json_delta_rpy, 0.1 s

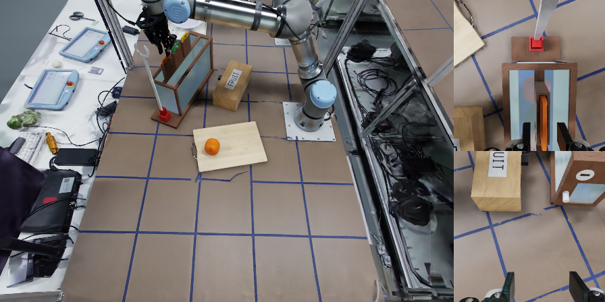R 379 -182 297, 17 39 -90, 95 -32 4, 58. L 709 292 351, 0 1 -100, 93 -36 0, 29. Camera 457 1128 1017, -2 -49 -87, -100 -2 4

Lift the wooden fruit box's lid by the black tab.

{"left": {"position": {"x": -23.7, "y": 1.7, "z": -1.4}, "rotation": {"roll": -0.2, "pitch": 0.1, "yaw": 4.9}, "grip": 0.44}}
